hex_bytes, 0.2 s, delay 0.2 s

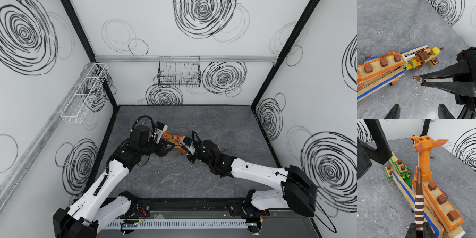R 30 692 383, -72 38 58, 56 -18 81, 8. L -38 640 367, 73 51 46, 67 -40 -62, 40. Camera 886, 0 77 64, 100 -1 0

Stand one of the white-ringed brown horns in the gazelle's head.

80980B7FF7FA8147FCFFF8048047FE8008008008FC
